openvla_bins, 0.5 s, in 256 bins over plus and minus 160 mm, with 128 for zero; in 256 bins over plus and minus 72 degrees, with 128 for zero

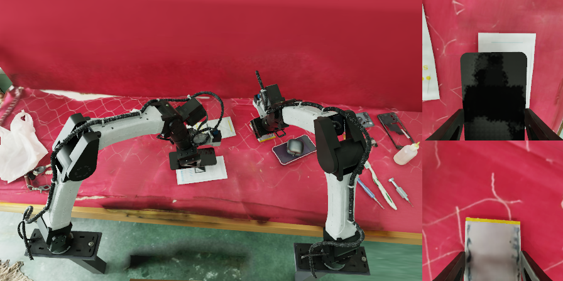R 193 -43 1133, -12 19 97, 94 -31 17, 62. L -54 52 1013, 30 52 80, 16 80 -58, 69. Camera 935, 0 -56 -83

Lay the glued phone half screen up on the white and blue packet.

128 128 128 128 128 128 132 128 133 130 128 128 127 148
